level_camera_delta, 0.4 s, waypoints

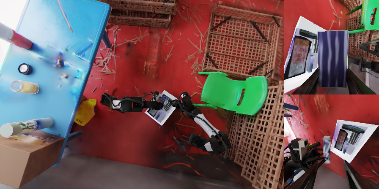R 257 1262 9, -50 83 25, 73 56 -39, 61. L 161 1323 -4, 80 60 -3, 58 -78 -24, 53. Camera 1558, 0 100 7, 100 0 0

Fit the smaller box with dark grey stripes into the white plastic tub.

R500500500500500500501 L519495495502502494460
